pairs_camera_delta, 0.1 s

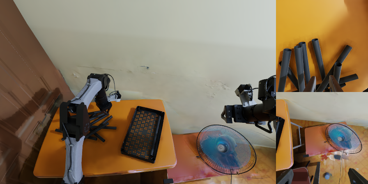R 408 101 607, 3 24 97, 100 4 -5, 92. L -196 121 876, 5 75 66, 60 50 -62, 23. Camera 819, 0 -69 -73

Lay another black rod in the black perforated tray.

R: position x=+0 y=+0 z=+0 | L: position x=-46 y=-7 z=-10 rotation rx=+0.0 ry=+1.5 rz=+8.2 grip=-1
